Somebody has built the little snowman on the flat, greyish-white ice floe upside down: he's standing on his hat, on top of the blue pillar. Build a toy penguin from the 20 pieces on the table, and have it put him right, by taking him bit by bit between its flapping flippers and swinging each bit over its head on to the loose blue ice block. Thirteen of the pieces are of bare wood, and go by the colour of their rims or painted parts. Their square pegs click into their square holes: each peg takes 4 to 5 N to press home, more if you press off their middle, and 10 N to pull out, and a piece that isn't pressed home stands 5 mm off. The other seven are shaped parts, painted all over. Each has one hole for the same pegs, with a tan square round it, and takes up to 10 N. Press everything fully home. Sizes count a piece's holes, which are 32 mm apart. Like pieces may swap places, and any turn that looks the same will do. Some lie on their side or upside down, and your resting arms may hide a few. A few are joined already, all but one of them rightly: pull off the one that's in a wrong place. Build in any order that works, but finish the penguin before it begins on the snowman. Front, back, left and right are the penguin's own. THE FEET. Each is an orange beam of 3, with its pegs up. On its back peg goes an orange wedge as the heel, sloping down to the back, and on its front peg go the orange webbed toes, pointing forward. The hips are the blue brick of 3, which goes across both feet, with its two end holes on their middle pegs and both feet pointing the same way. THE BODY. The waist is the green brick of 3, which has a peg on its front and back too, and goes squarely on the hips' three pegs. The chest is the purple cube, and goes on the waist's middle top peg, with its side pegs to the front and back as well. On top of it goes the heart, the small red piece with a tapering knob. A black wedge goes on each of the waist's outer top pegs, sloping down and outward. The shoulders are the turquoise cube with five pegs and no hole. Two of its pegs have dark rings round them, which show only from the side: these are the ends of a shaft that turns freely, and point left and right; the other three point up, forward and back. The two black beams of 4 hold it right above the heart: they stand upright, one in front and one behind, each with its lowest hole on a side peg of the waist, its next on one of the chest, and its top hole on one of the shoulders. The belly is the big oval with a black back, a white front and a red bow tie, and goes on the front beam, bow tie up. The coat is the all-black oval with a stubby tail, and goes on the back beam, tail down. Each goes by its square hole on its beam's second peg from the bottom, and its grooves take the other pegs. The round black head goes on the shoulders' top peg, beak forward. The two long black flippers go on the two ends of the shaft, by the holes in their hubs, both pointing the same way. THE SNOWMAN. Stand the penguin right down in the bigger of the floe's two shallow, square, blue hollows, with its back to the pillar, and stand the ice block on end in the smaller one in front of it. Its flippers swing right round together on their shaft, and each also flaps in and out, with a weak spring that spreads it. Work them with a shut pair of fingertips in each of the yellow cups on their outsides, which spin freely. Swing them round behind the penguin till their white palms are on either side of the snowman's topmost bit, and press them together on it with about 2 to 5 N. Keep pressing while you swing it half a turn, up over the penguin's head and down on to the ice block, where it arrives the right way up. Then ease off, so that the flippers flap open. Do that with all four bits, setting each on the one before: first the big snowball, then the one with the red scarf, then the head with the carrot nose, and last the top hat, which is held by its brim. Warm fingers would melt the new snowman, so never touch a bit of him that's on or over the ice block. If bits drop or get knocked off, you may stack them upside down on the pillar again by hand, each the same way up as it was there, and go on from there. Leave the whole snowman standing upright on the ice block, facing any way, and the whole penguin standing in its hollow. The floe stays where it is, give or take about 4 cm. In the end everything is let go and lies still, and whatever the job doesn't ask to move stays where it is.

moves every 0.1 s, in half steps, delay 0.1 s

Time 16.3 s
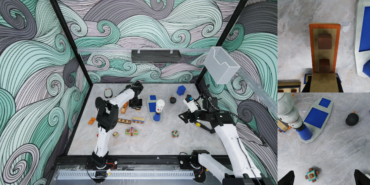C548 R576664350465575556587504549087 L498697379515599503599485500031

R453496498543452507500 L529444494538546462490
R455496497543452507500 L532446494541546462490
R456494495546454508500 L530448492542546463490
R456492495546454508494 L530450492545546464490
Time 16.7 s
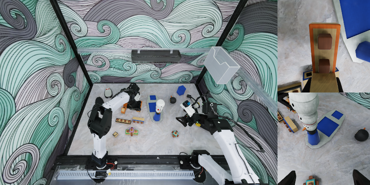C548 R569666349448562559573496569082 L498693374532594511593471476031

R455490494548454506494 L529448494546546465490
R457490493548454506495 L529446494549546465490
R457490490549456505500 L529446494549546465490
R458492488549456505500 L530446492551544467490
